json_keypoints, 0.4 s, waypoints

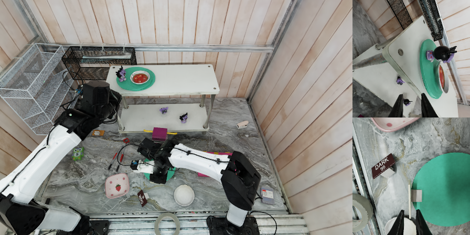R 180 11 107, 1 23 -97, 99 -14 -3, 17. L 410 165 367, 90 -5 -44, 37 -48 80, 23. Camera -118 -57 882, 63 -2 -78, -2 -100 1
{"right": {"points": [179.5, -16.0, 223.8, 162.0, 13.6, 107.4, 198.3, 8.4, 106.4]}, "left": {"points": [302.6, 171.9, 419.9, 417.8, 155.1, 383.9, 402.1, 175.8, 349.6]}}

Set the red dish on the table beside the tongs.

{"right": {"points": [179.6, -15.9, 223.9, 161.9, 14.0, 107.5, 198.9, 8.7, 106.5]}, "left": {"points": [342.9, 121.6, 463.8, 457.2, 101.3, 426.6, 437.6, 107.6, 388.4]}}
